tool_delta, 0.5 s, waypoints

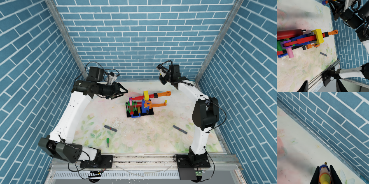R 175 617 684, -36 52 78, 75 -34 57, 13. L -88 508 421, 75 58 32, 64 -75 -13, 42. Camera 861, 0 77 64, 100 1 0

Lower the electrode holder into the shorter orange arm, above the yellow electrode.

R571474417493531473487 L475568523482476478499
